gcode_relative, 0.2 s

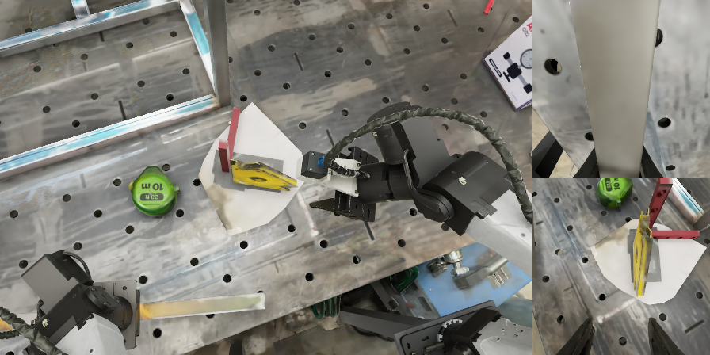R 313 -17 126, 26 57 -78, 91 -41 0, 50. L 216 342 16, 0 2 -100, 98 -20 -1, 28. Camera 197 147 743, 25 -13 -96, -28 -96 6

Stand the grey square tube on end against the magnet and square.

T1 G91 G1 X0.0 Y0.0 Z0.0 A0.0 B0.0 C0.0 S50.0
T2 G91 G1 X14.0 Y-9.7 Z38.1 A2.0 B-5.9 C-4.9 S0.0
